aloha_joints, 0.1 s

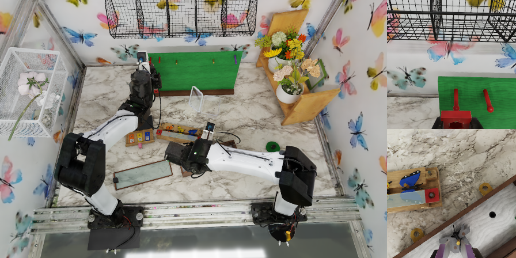R joints 65 102 78 -62 37 88, 219 -31 122, 57 -17 -80, -35 -94 -5, 28. L joints -22 100 65 25 -21 -5, 513 173 252, 99 1 -15, 1 -100 1, 22. Camera -91 16 901, 45 -1 -89, -3 -100 0
[-0.378, 1.752, 1.134, 0.445, -0.375, -0.086, 0.23, 1.134, 1.776, 1.364, -1.081, 0.646, 1.534, 0.30]

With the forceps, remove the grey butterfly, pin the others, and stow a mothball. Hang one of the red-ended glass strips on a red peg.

[-0.371, 1.809, 1.166, 0.442, -0.368, -0.079, 0.18, 1.130, 1.787, 1.350, -1.074, 0.647, 1.518, 0.27]
